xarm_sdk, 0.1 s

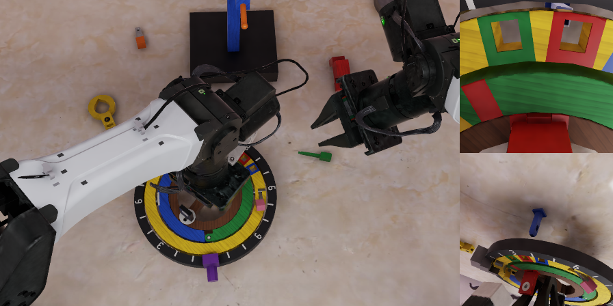R 310 -132 162, 3 56 -83, -89 -36 -27, 24. L 255 29 77, 0 0 -100, -60 -80 0, 12. Camera -6 -1 845, 39 0 -92, 0 -100 0
right.set_servo_cartesian([309.9, -131.7, 161.5, -161.6, 29.5, -59.0])
right.set_gripper_position(214)
left.set_servo_cartesian([254.5, 29.2, 77.3, -179.9, 0.0, -36.8])
left.set_gripper_position(105)

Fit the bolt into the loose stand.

right.set_servo_cartesian([308.8, -131.5, 170.3, -159.6, 29.1, -58.1])
right.set_gripper_position(218)
left.set_servo_cartesian([254.5, 27.7, 83.8, -179.9, 0.2, -35.9])
left.set_gripper_position(0)
